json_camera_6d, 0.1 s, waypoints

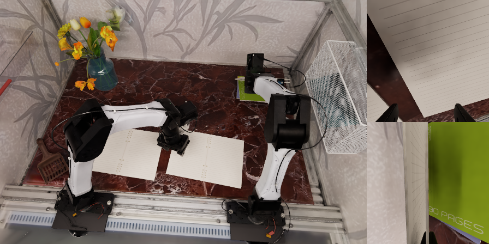R 314 -183 1001, 31 -19 93, -5 98 21, 2. L -31 113 882, 9 62 78, 89 30 -34, 61. Camera 860, 2 -53 -85
{"right": {"position": [0.314, -0.183, 1.001], "rotation": [0.949, 0.109, -0.295, -0.047, 0.976, 0.211], "gripper": 0.002}, "left": {"position": [-0.031, 0.113, 0.882], "rotation": [0.448, -0.728, 0.520, 0.890, 0.303, -0.342], "gripper": 0.061}}

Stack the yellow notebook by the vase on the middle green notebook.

{"right": {"position": [0.325, -0.195, 1.001], "rotation": [0.931, 0.141, -0.335, -0.051, 0.963, 0.263], "gripper": 0.000}, "left": {"position": [-0.031, 0.113, 0.882], "rotation": [0.443, -0.731, 0.519, 0.891, 0.297, -0.342], "gripper": 0.062}}
